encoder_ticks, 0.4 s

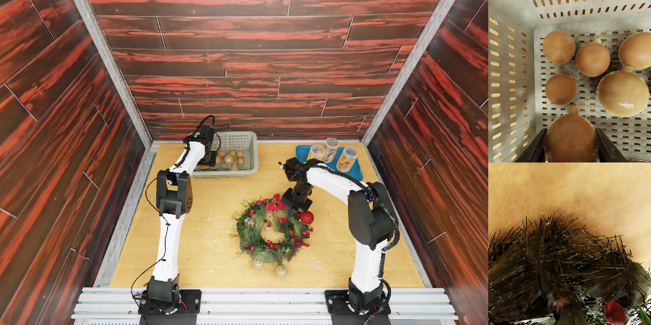R joints 25 113 85 -67 -14 63, 296 -121 67, -18 17 -97, -62 -79 -3, 0. L joints -9 142 127 -54 -11 -6, 564 250 59, 38 14 -92, 2 -99 -14, 47. Camera -126 55 892, 64 1 -77, 0 -100 -1
2337,3331,3013,1290,1892,2763,0,1940,3665,3499,1430,1920,1975,47

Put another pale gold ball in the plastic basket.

2337,3361,2981,1334,1918,2760,1,1945,3681,3497,1441,1907,1985,42
